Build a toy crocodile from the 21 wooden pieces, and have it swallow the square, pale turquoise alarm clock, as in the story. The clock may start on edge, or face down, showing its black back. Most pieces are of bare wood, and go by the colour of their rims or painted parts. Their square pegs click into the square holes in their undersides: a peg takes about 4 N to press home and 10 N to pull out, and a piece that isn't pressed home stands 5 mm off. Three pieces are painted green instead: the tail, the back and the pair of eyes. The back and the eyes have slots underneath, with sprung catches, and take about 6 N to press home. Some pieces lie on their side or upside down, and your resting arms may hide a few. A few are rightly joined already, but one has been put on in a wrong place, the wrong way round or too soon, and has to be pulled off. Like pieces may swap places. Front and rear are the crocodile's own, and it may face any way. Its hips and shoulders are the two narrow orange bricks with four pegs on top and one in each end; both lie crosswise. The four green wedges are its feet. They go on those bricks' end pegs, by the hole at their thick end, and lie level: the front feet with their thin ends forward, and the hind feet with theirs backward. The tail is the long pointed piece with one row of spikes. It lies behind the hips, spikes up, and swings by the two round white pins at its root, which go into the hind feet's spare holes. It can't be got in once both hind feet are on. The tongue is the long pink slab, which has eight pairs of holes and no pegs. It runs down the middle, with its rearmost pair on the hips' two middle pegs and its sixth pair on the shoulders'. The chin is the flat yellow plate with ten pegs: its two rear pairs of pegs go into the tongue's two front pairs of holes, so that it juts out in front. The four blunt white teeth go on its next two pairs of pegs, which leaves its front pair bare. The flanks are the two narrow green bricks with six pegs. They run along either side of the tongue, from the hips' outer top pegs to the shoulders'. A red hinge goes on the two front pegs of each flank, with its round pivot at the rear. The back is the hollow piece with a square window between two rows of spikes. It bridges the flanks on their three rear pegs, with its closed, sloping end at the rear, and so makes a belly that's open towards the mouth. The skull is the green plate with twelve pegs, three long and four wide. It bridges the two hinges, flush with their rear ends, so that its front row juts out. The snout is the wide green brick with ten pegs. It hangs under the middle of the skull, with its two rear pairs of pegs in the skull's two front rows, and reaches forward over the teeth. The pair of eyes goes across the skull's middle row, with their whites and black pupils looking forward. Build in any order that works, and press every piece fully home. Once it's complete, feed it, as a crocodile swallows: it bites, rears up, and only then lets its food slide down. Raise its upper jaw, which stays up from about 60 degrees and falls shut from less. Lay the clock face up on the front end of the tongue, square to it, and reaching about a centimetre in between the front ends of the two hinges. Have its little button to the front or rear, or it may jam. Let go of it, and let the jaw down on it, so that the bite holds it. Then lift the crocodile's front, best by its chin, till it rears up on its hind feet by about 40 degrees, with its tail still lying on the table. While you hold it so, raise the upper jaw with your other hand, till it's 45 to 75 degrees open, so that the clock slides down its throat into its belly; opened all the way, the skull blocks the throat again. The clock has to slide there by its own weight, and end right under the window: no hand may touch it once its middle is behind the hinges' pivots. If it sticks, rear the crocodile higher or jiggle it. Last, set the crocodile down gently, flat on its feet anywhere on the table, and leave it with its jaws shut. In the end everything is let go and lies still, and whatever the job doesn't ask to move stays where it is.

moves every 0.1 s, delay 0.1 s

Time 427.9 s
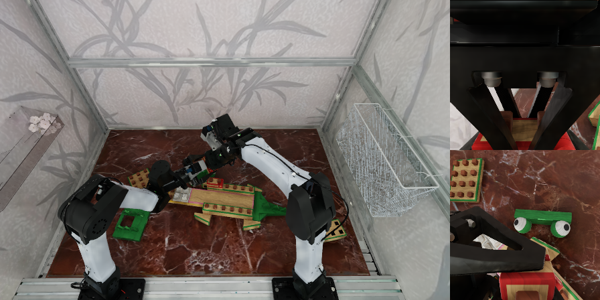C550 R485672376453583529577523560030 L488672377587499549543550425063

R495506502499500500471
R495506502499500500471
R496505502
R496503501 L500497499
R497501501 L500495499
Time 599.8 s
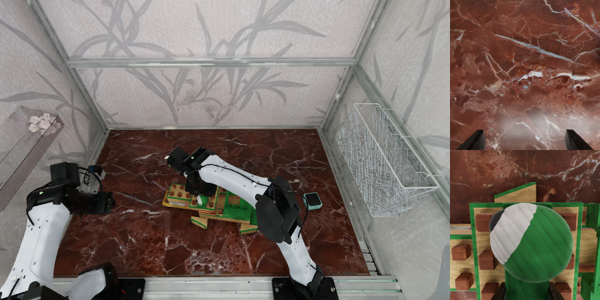C550 R481689356503597525599501484037 L397680340501591542600500499067

R501502499
R501502499
R501502500
R501499501501500500500
R500496501
R500488501
R500479501
R500473502
R500469504502499502500
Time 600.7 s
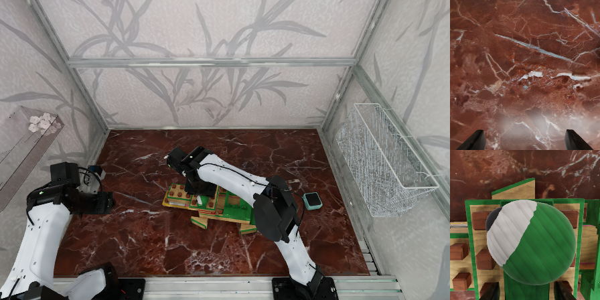C550 R480688355505597523599499483045 L397680340501591542600500499067

R501471504504499502500
R502476504504499502500
R503481503504499501500
R501482504505499502500
R500482505505499502500
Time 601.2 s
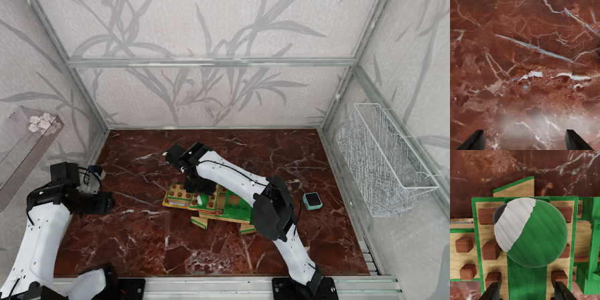C550 R480686355505598521599498483045 L397680340501591542600500499067

R500482506505499502500
R500482506505499502500
R501485505505499502500
R503489503504499501500
R503491502503499501500
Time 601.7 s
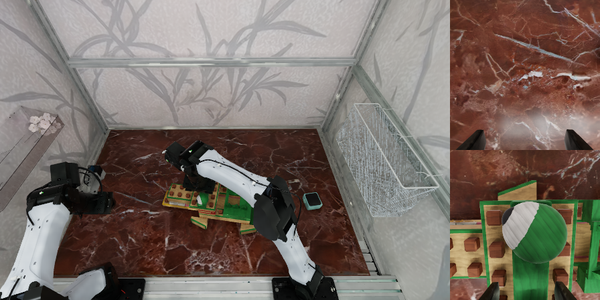C550 R480683356504597523599500483045 L397680340501591542600500499067

R502492502
R501495501
hold
R500503500
R500503499
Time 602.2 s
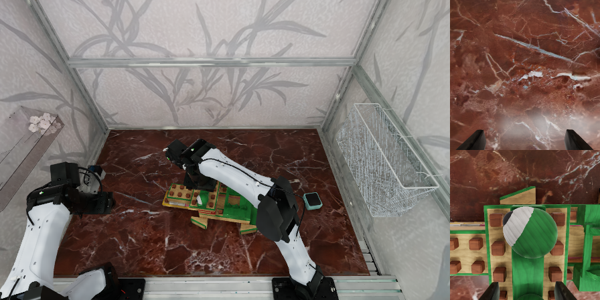C550 R480681357503597525599501484045 L397680340501591542600500499067

R500502499
hold
hold
hold
R499499500500500500460
R499499500500500500460
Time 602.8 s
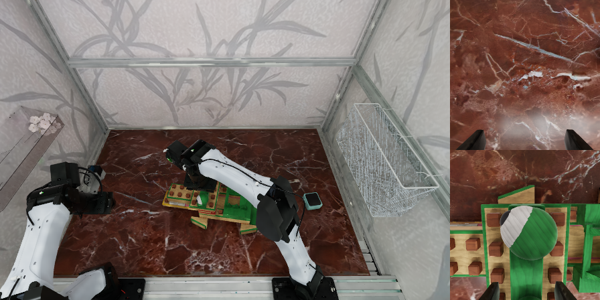C550 R481681356503597525599501484036 L397680340501591542600500499067

R499499500500500500475
hold
hold
hold
hold
R499503500
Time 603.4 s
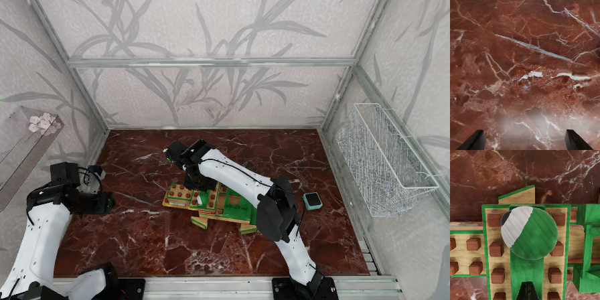C550 R481681356503597525599501484000 L397680340501591542600500499067

R499508500
R500512500
R501516499
R501516499
R500514499
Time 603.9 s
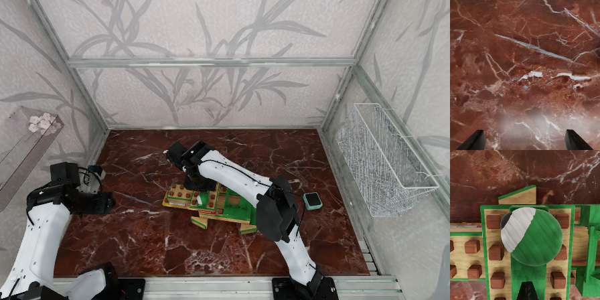C550 R481684356503597525599501484000 L397680340501591542600500499067

R502517496498500498500
R505522492495500497500
R511541480487500491500
R518562469479500486500
R518561470479500486500
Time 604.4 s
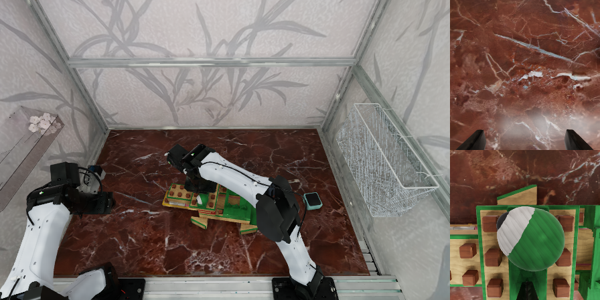C550 R480686357503597526599501484000 L397680340501591542600500499067

R518559471479500486500
R518559471479500485500
R518559471479500485500
R511535483488500491500
R503512495497500497500
R502508498498500498500
R500504499499500499500
R500504499
R500504499
R500505499
R500505499
R500505499
R500505499
R500505499
R500505499
R500505499
R500505499
R500505499
R500504500
R500504500
R500504499
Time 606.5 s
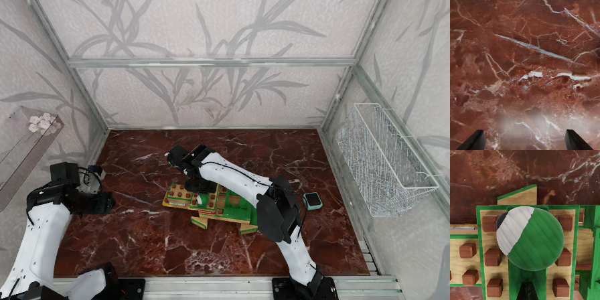C550 R481686357503597526599502484000 L397680340501591542600500499067

R500504499
R500504499
R500503500
R500504500
R500503500
R500503499
R500503499
R501501499
R503498498499500498500
R502489498
R501481499499500499500
R515476501501500501540
R530472503502500503540
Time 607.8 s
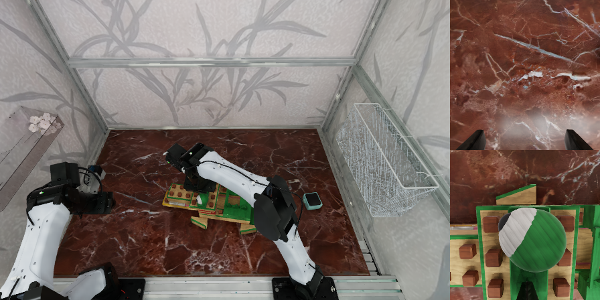C550 R480686357505597524599499484007 L397680340501591542600500499067

R554481503503500504540
R571484506504500505540
R592490506504498499534
R602495506504496493514
R605497504502481484500
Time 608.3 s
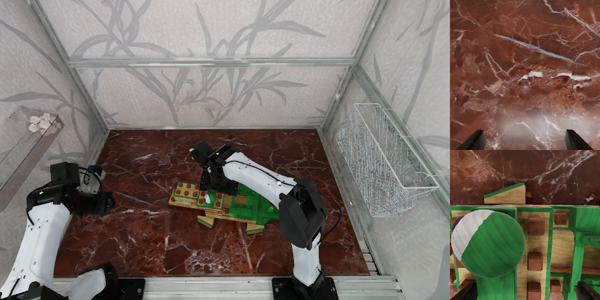C550 R494686357496597523599507485080 L397680340501591542600500499067

R608499500499467476500
R607498496495452469500
R608498492492442465500
R608498487488436463500
R608499483484433461500
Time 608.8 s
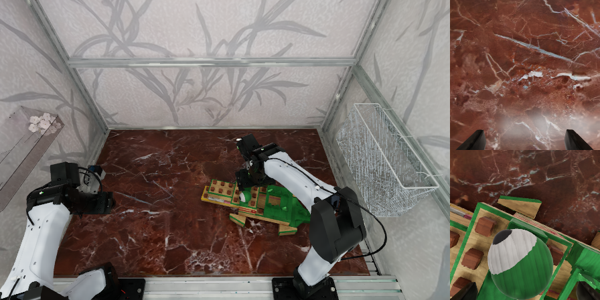C550 R527686362499597526597494525081 L397680340501591542600500499067

R609500480480430461500
R612501477476428461500
R618503477473425462500
R623505477471423463500
R609523478470426466500
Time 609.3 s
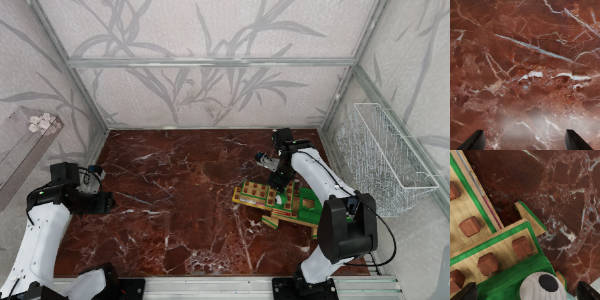C550 R554686364507597522556478580081 L397680340501591542600500499067

R592540481470429469500
R500500500500500500500
R500500500500500500500
R507493497501509497500
R508489496501508496500
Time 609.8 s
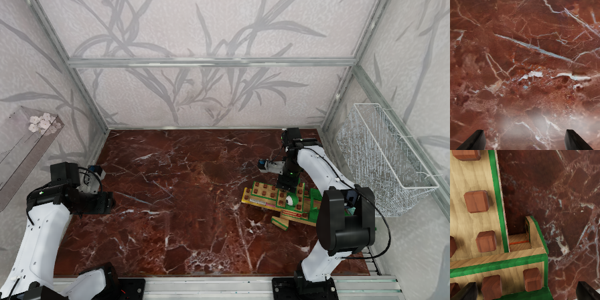C550 R556690366502598518534483592080 L397680340501591542600500499067

R507490496501505496500
R506490496501503497500
R506490496501502498500
R505490496501502498500
R505490497501502498500
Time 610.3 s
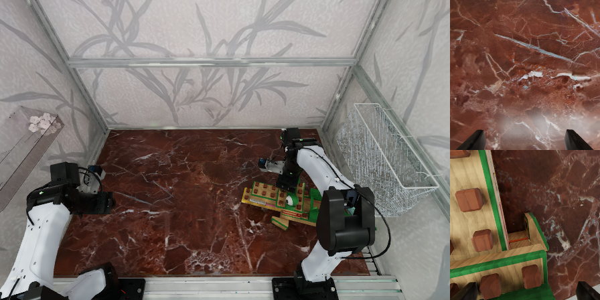C550 R557690366504598518538482591080 L397680340501591542600500499067

R503486497 L507501503501502500516
R499483498 L514502506501504500516
R496477499 L527504509502508499510
R493473500 L536507511502511499500
R490472501 L538509511502511498500
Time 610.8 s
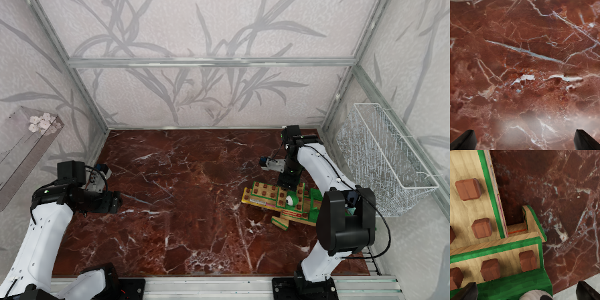C550 R558686365508598517539482590080 L402680342504590543600500492083

R489469501502500502500 L539512510501512498500
R489467500501500503500 L539514510500513497500
R490469499501500503500 L535514510500512497500
R492470498500499503500 L536515510500513497500
R493473496498499503500 L540514509500515496500
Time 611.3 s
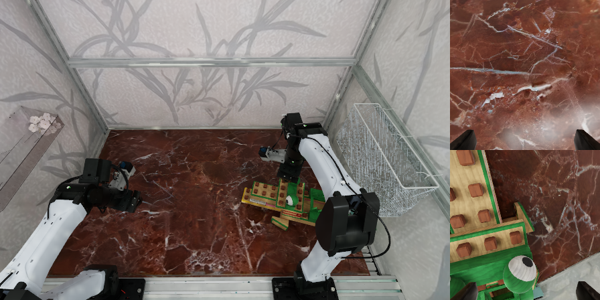C550 R556673367509598520539478589080 L418681346514589544596499471084

R493478497498499503500 L535512507500514496500
R495486496500502503500 L537513507500516496500
R497493495500504502500 L540512508501518496500
R497497496501504502500 L534512506501516497500
R500493497505509502500 L536511507501518496500
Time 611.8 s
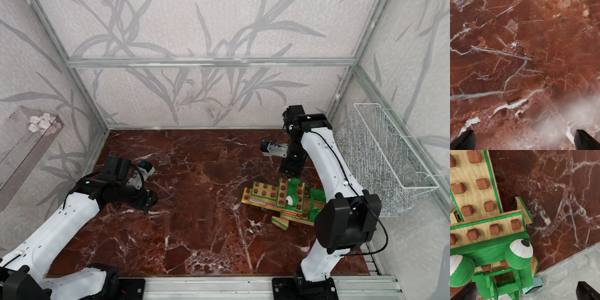C550 R557666365510598518541479589080 L432684349526588541588496453084

R502488496508515501500 L538509508502520496500
R501489496508513502500 L532508506502517497500
R503488495511516502500 L536506507503520496500
R504491494512518502500 L540502510504522495500
R506493493514522502500 L548504512504526494500
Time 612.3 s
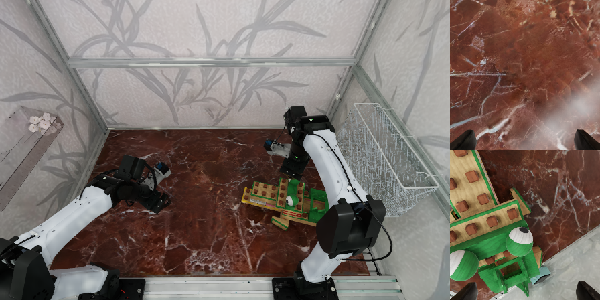C550 R560664363516597520554475581080 L444688351536587535577494436084

R506493496516523503500 L551505512505527494500
R506493497517524503500 L551504511505528493500
R506493499518524504500 L551503510505528493500
R506493500518525504500 L552503510505528493500
R506493500519525504500 L551504508505528493500
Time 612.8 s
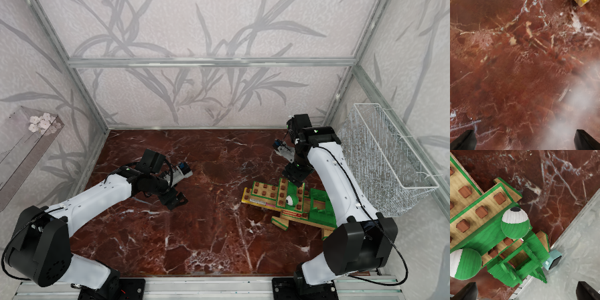C550 R564664358524594525571466562080 L459691355548584525556493418084

R506493501520524504500 L551505507504528492500
R506494500520524504500 L551505506504528492500
R503493503517517504500 L538504503503521493500
R502493504517517505500 L538504501502521493500
R503494504518517505500 L540505501502522493500
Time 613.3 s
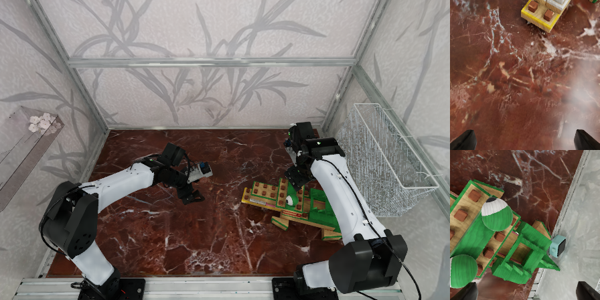C550 R568663354533589532585458532080 L477693359559580512527494404084

R501495504516514505500 L535505501501519494500
R502494504517515505500 L537509498500520495500
R502493505518516505500 L538510496499521495500
R501495504516514504500 L536509497498519495500
R501495504516514504500 L538512497498519496500
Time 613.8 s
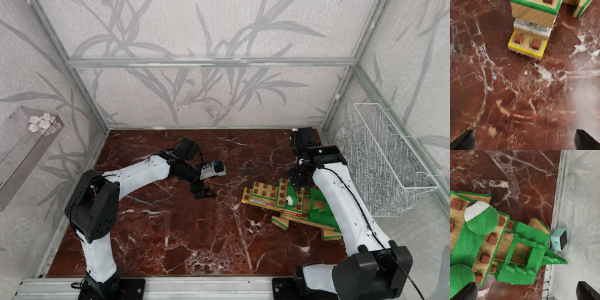C550 R571663352538585536589456510080 L492694364566575503506499400084

R502494504517514505500 L537513497498519496500
R503495504518515505500 L541512500499519496500
R503494503519515505500 L541518496498518496500
R503494504519515505500 L540524492497517497500
R503495504519514505500 L537526490496515497500
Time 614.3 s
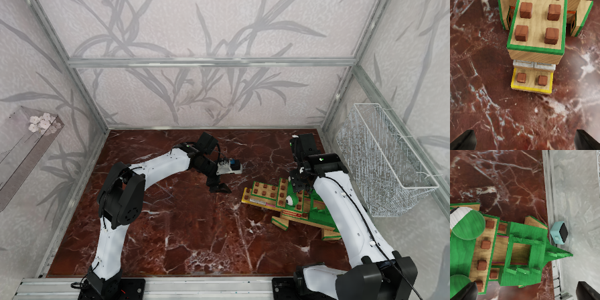C550 R573664350543582539590458489080 L508696369569572493486504401084

R504496504520516506500 L524522489495511498500
R504498503522518506500 L511515488495507499500
R505499503524520507500 L502509488495505500500
R505500503526520507500 L501506490495504500500
R506500504527521507500 L501506490495503500500
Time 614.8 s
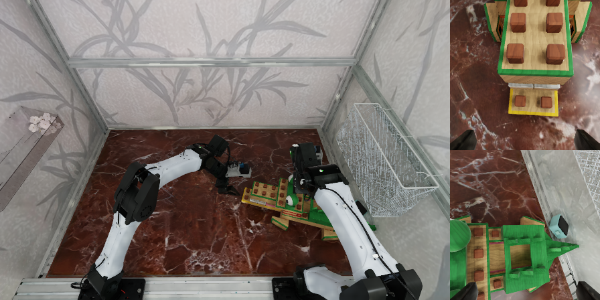C550 R576666348549576542586464465080 L515700368569571487478504403084

R506500505527521507500 L501508490495503499500
R506500504526519508500 L500510491495502500500
R505501503524517508500 L500510493496502501500
R504500503521514507500 L499509494497501501500
R502497506517510505500 L499505496
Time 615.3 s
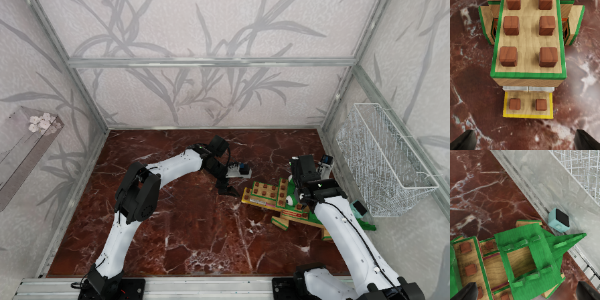C550 R579669345555570546577478440080 L515701367569570483476501403084

R501497506516508504500 L500500498
R502498505516508504500
R503500504516508504500
R503499504516508505500
R503498505515507504500
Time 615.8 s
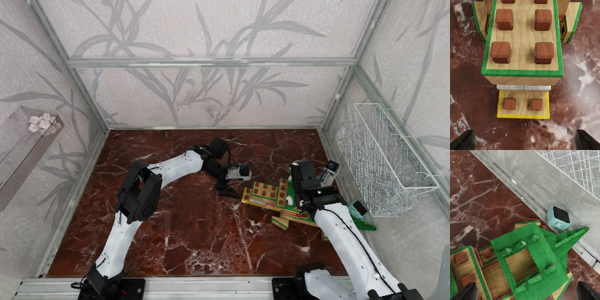C550 R581671344558567547571487431080 L515702366569570482475499403084

R501496506513505503500 L500497501
R500495507511503502500 L501497501
R499494507509502502500 L501497502
R499495507508501502500 L501496502
R499494506508501502500 L501496502
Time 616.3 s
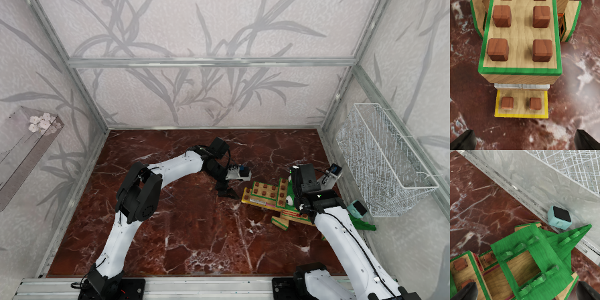C550 R581672343559564548568493427080 L515703365568571482475499403084

R499495506507501502500 L501496502
R499495505506501501500 L501497502
R499497504504500501500 L500497501
R499499502 L500497501
L500497501
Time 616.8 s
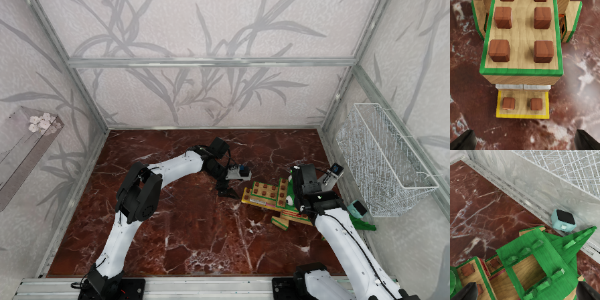C550 R581671345559562552567498426080 L515703366569570482475499403084

L500497501
L500497501
L500497501
L500497501
L500497501
L500497501
L500498501
L503501501
L506505501501501500500
L511511501
L515518502501502500500
L513520502
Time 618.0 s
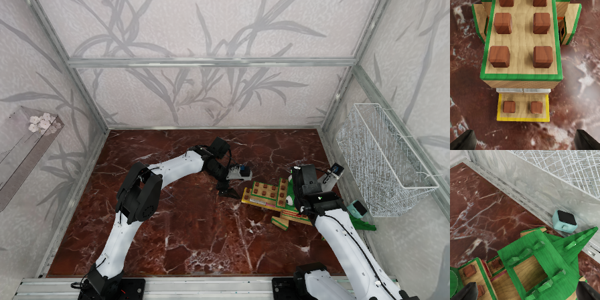C550 R581670345559562552567499426080 L516702365569570482474501403084

L511529502
L508535500497500503500
L508535500497500503500
L506531501498500503500
L506527501498499502500
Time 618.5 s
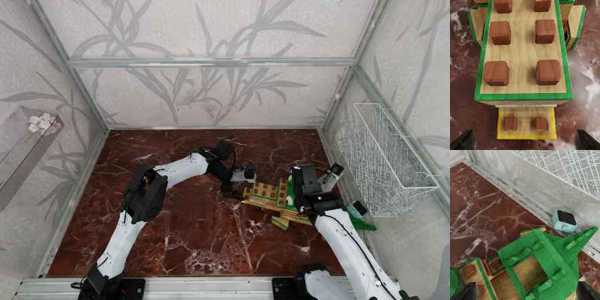C550 R581671345559562552567499426080 L520705365570569481472502404084

L505525502
L506527502498499502500
L504529501497499503500
L504530500497499503500
L503528500497499503500
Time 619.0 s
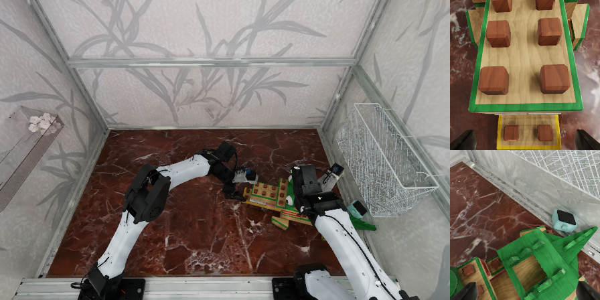C550 R581671345559562552567499426080 L522707365570569482472503404084

L503525501498499503500
L502525500498499503500
L501525501498498503500
L500524501497498503500
L499524501497498504500
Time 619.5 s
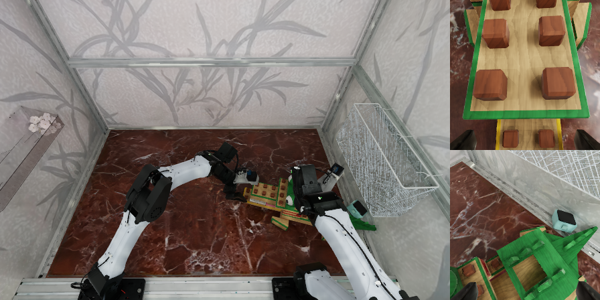C550 R581671345559562552567499426080 L523708365571569482472504404084

L498525499497499504500
L498522499497499504460
L499513500498499502460
L501503501500500500460
L501501501500500500460
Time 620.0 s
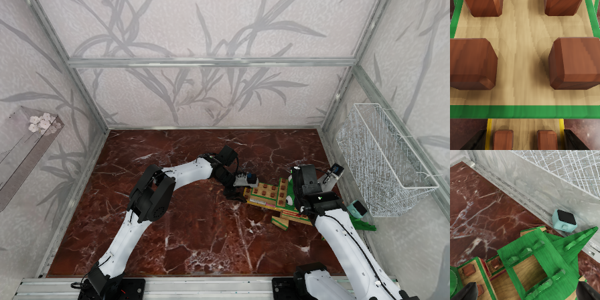C550 R581671345559562552567499426080 L523713365569570480473500404063

L501502501500500500460
L501501501500500500460
L501502501
L501502501
hold
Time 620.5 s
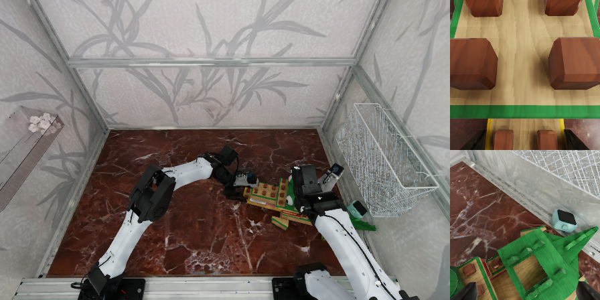C550 R581671345559562552567499426080 L523713365568570480472500404063

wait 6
L499501501
L497501500
L493500500
L488499500500499500490
L481498500
L475496499500498501490
L468493498501498502490
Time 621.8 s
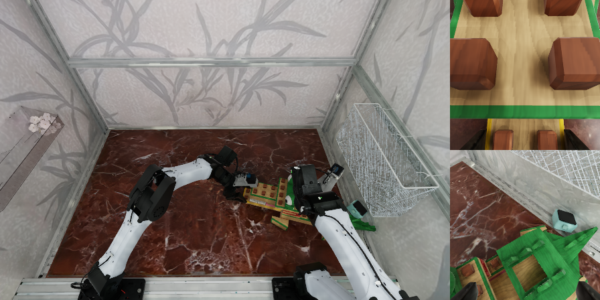C550 R581671345559562552567499426080 L523714365570569480473500404063

L460491498501498503490
L454491500501499503490
L450492501501500503490
L448492501501500503490
L448492501501499503490
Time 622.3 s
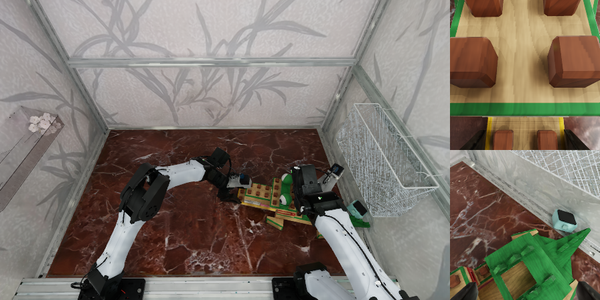C550 R581671345559562552567499426080 L516714364571568483476500403063

L448492500501499503490
L448492500501499503490
L448492500501499503490
L448492499501499503490
L449493499501499504490
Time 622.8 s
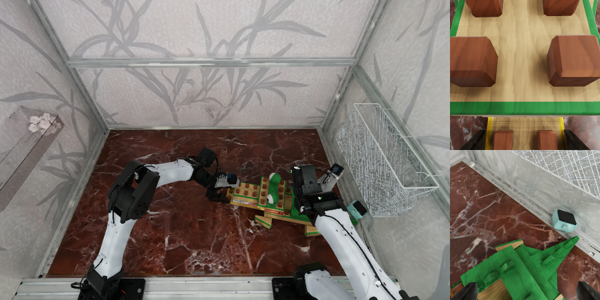C550 R581671345559562552567499426080 L505714364572568484478500402063

L449493498501499504490
L449493497501499504490
L448493497501498504490
L448493496501498504490
L448494496501499504490
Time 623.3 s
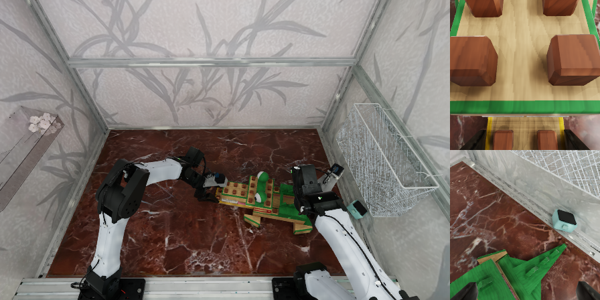C550 R581671345559562552567499426080 L494713365572568486480500402063

L449494495501499503490
L449494495500499503490
L449494494501499504490
L450493493501499504490
L450494492500498504490
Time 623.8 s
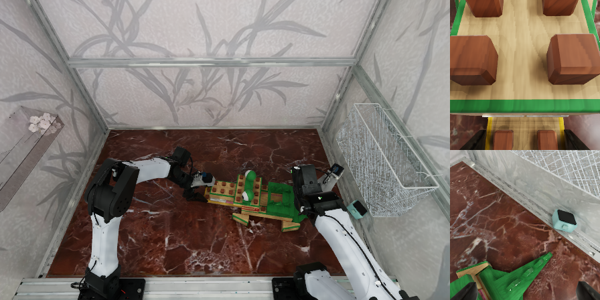C550 R581671345559562552567499426080 L482713366573568487483500402063

L450494492501498504490
L450494492500499504490
L450494491500499504490
L450494491500499504490
L451494490500498504490
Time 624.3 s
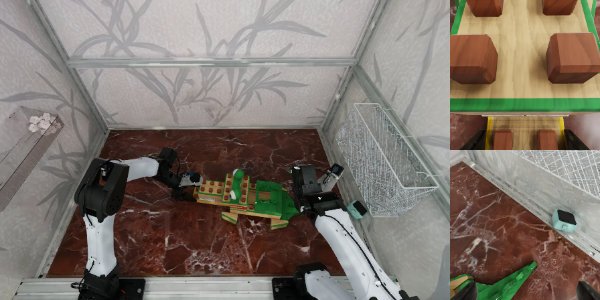C550 R581671345559562552567499426080 L470713367573567489485500401063

L451494489500498505490
L452494489500498505490
L452495489500499505490
L454496488500499505490
L461497488500499505490
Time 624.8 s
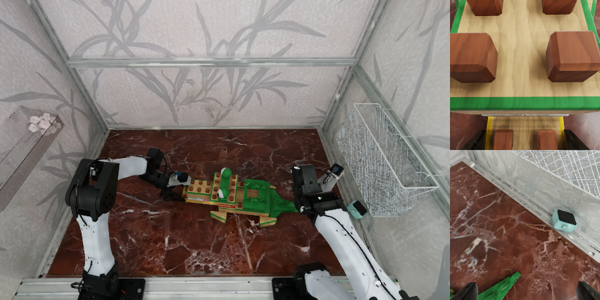C550 R581671345559562552567499426080 L459713367573567491487500401063

L465497488500499504490
L468497488500499504490
L468498488500500505490
L470498488500500505490
L471499488500500505490
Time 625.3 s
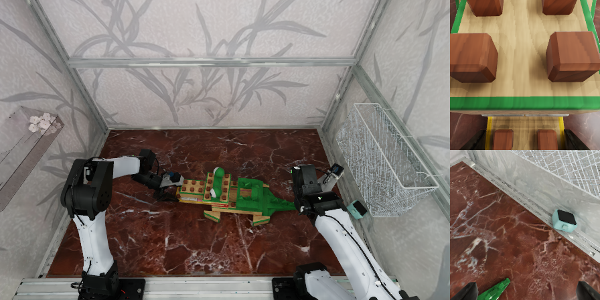C550 R581671345559562552567499426080 L453714367574567492489500401063

L472499488500500505490
L471500488500500505490
L472500488500500505490
L473500488500500505490
L476500488500500505490
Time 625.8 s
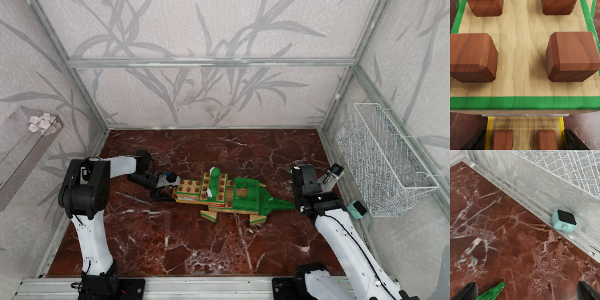C550 R581671345559562552567499426080 L450714367574566492490500401063

L479500489500500505490
L480500489501500505490
L480500489501500505490
L480500489500500506490
L483500490501501506490
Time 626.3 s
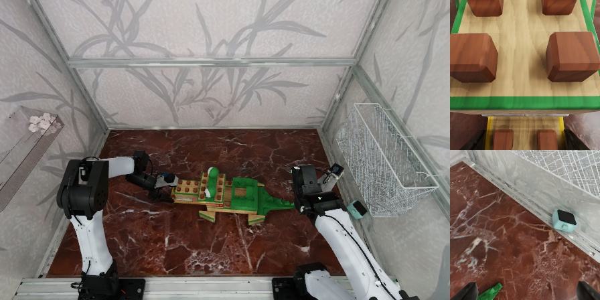C550 R581671345559562552567499426080 L447714366575566493491500400063

L489500492500502505490
L494502494500502504490
L498502495500503504490
L499502496500503504490
L499502496500503503490
